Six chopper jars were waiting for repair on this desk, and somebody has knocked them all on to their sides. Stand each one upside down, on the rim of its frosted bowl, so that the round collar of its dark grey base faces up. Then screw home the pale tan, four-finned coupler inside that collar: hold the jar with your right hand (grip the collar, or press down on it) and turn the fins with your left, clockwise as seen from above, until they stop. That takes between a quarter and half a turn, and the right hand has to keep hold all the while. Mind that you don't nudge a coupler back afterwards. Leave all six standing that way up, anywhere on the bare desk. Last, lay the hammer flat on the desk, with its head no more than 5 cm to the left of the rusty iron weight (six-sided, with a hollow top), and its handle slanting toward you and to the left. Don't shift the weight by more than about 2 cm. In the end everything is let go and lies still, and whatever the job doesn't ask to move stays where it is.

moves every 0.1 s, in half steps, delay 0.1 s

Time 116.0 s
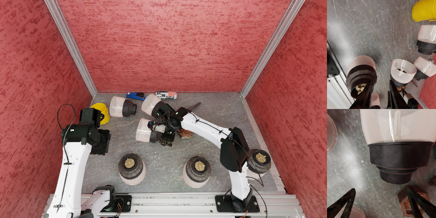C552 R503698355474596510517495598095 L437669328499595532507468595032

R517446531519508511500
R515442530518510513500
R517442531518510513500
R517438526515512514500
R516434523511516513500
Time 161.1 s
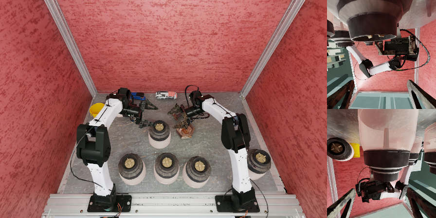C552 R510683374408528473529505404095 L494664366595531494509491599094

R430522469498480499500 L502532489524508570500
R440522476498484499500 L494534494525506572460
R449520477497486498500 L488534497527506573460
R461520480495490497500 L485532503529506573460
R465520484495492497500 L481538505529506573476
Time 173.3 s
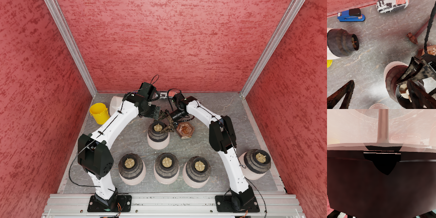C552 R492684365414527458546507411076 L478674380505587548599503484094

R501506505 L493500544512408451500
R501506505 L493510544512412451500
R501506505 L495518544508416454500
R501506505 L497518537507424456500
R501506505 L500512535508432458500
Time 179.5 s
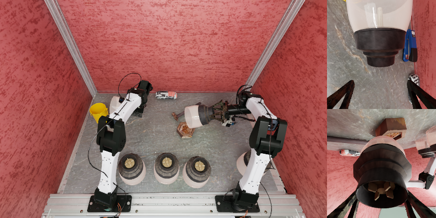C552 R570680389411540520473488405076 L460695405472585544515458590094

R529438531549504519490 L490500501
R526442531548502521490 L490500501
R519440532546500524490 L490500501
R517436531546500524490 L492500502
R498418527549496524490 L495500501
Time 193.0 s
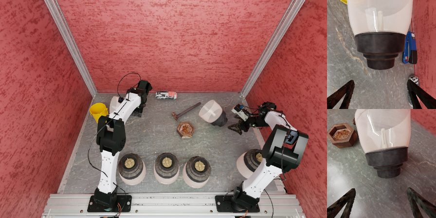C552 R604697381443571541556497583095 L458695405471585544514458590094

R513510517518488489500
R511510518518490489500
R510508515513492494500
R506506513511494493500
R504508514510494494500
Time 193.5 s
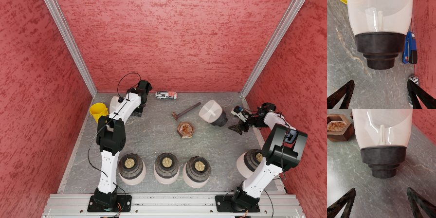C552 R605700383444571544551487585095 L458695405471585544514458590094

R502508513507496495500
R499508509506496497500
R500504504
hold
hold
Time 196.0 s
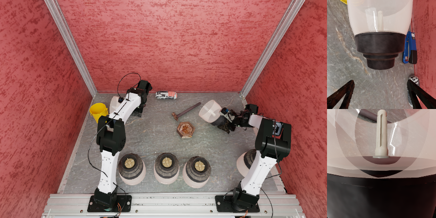C552 R595714394445569547549482585094 L458695405471585544514458590094

R500502504
hold
hold
hold
R500502500500502500470
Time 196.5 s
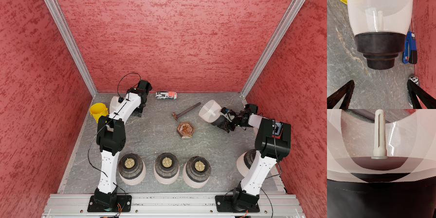C552 R595714394445569547551482584089 L458695405471585544514458590094

R500502500500500500470
R500500500500500500483
R500500500500500500483
R500500500500500500483
R500498500
R500496500
R500488500
R501480498
R501466498
R501452498
R500438500
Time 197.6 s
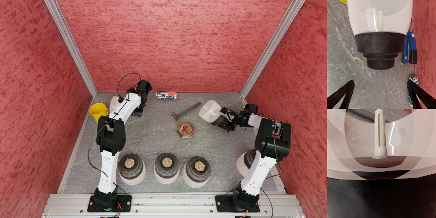C552 R595714394446569547551483584077 L458695405471585544514458590094

R500422500
R499424502
R498426503509498501490
R497428510513496501490
R496428514515496502490
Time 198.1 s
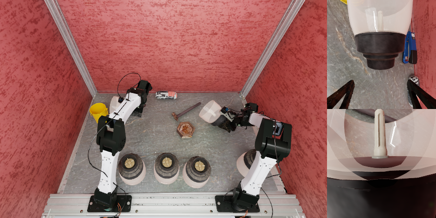C552 R595714392447573543552488585077 L458695405471585544514458590094

R497428517517496503490
R497428517518496501490
R498432520520496502490
R498440520520496502490
R497460517514496504490
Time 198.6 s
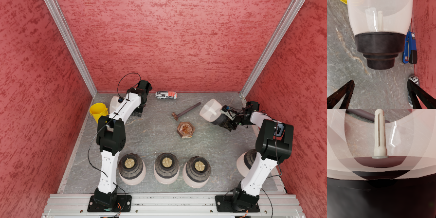C552 R596708393447573544552486584077 L458695405471585544514458590094

R493484508507496504490
R494500503
R496506500
R497506501
R500506500
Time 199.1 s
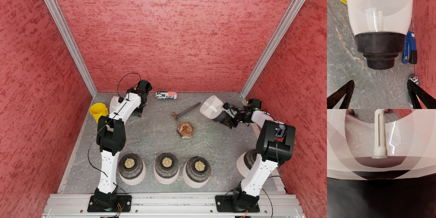C552 R595704394446570547551483584077 L458695405471585544514458590094

R500508500
R500508500
R500508500
R500508500
R500508500
R500508500
R501508498
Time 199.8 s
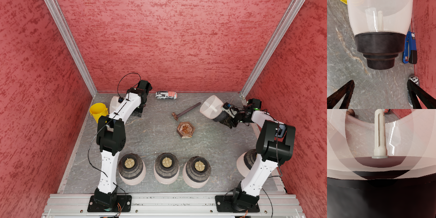C552 R595704394446569547551482584077 L458695405471585544514458590094

R501508498
R501508498
R499492497489506507490
R499474495480514514490
R497464494471520522490
R496460491462526529490
R492466486458530533490
R488476481452532535490
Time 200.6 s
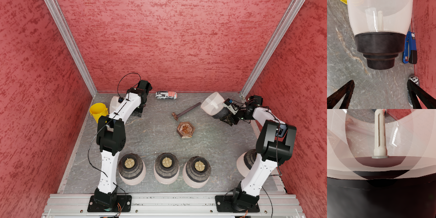C552 R595699395444569545558494581077 L458695405471585544514458590094

R488482477448532537490
R486482480448532537490
R483476481448532537490
R481472482449534535490
R476470481449534535490
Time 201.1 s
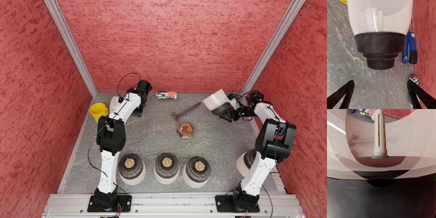C552 R593694395439569538570525567077 L458695405471585544514458590094

R472470484449532535490
R471470486449532535490
R467470485449532535490
R462470485449532535490
R462468485449532535490
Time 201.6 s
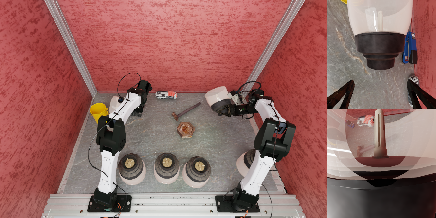C552 R590689394433566534574552542077 L458695405471585544514458590094

R465468489451530536490
R467468490452530535490
R467470490450530534490
R468470488450530534490
R467468490450530534490
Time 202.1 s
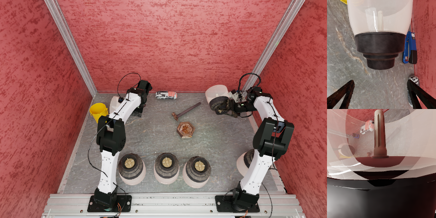C552 R585684394427561531567573513077 L458695405471585544514458590094

R469468489450530534490
R470466492451530532490
R471466490451530532490
R473466491451528532490
R473464491453528533490
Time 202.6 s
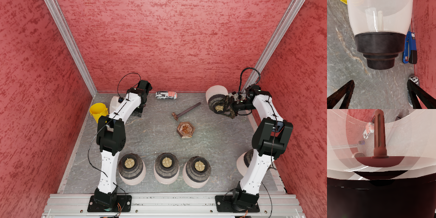C552 R580679394422556529552583480077 L458695405471585544514458590094

R476462493453528533490
R477462491453528533490
R479460492454528531490
R480458491454526531490
R483456490454526531490
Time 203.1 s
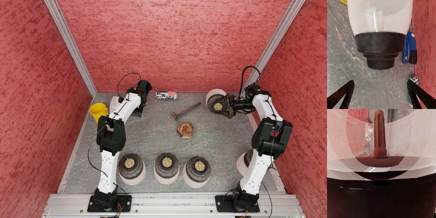C552 R577675394418549529530581449077 L458695405471585544514458590094

R484454491457526530490
R487456490457526530490
R490456489457524530490
R493458484457524530490
R495462481457524530490
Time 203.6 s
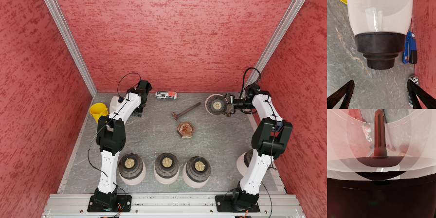C552 R576672395415542530507567426077 L458695405471585544514458590094

R498468480454524531490
R503466479455524529490
R509466480458524529490
R512468479458524529490
R512472479459520527490
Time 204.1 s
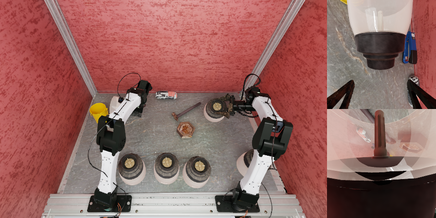C552 R576673394412536531485542410077 L458695405471585544514458590094

R509474480462518526490
R508478482465516524490
R508486479465516524490
R508486479467514520490
R507484481471512518490
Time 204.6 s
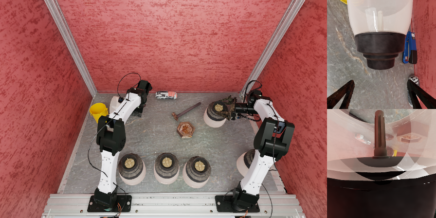C552 R579675393411532533471519406077 L458695405471585544514458590094

R506488482478510515490
R504498481480508514490
R501510482484506512490
R500514484491504508490
R501516487494502506490
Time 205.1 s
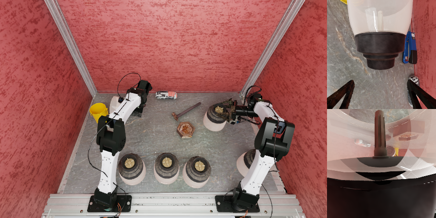C552 R580679392411530534466507406077 L458695405471585544514458590095

R500518488494502506490
R500508488494502506490
R500512488494502506490
R500512488493502505490
R500512488493502505490
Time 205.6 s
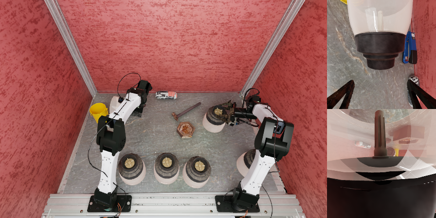C552 R580682392411530535466508406077 L458695405471585544514458590095

R500512488492502507490
R500514488490502506490
R500512488490502506490
R500514488490502506490
R500518488489502507490
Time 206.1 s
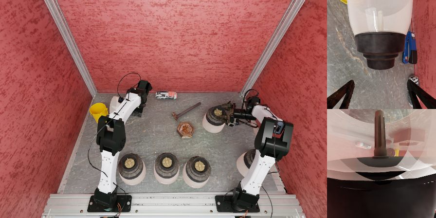C552 R580684392411529536465509407077 L458695405471585544514458590095

R500516488489500507490
R500512488487500506490
R500510488487500506490
R500504488490502506490
R501500491493502505490
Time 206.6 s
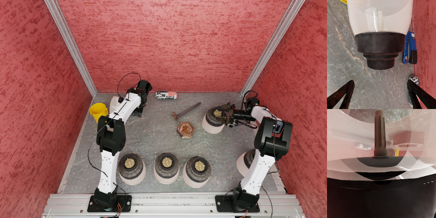C552 R580686392411529535465508407077 L458695405471585544514458590095

R500500488491502504490
R500500488491500504490
R499500490491500504490
R500500493494500503490
hold
hold
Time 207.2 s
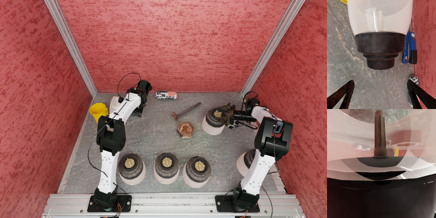C552 R580687391411529535465504406077 L458695405471585544514458590095

hold
hold
hold
hold
L488522512
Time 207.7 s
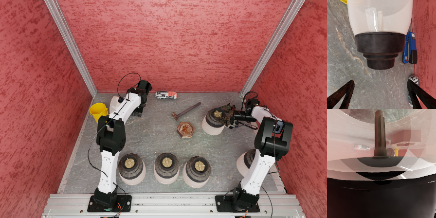C552 R580686391411529535465503406077 L458695405471585544514458590095

L475544523499498502500
L468560530
L464572530
L472566525
L482552522
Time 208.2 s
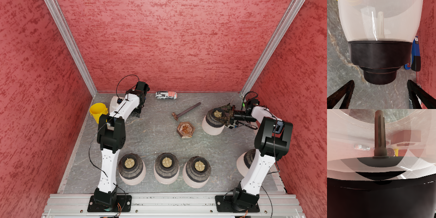C552 R580686391411529535465504406077 L454701409469585543512458590095

L491538520
L493534517
L490532513
L489532510
L489532507
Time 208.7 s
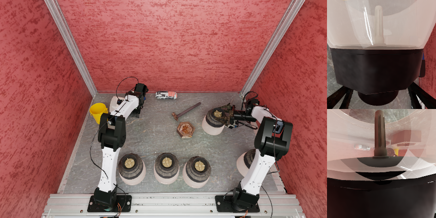C552 R580686391411529535465504406077 L452706412470584544512457590095

L490530506
L494526503
L495522501
L496520500497502501493
L494518499497502501493
